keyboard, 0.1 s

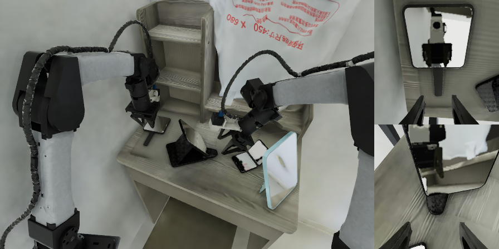R 99 499 401, -64 77 -5, -8 0 100, 61. L -164 491 497, 0 100 1, 96 0 -28, 36. Camera 555, -3 71 71, 100 4 0

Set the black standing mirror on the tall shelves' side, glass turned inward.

R> w1 x1 L> f8
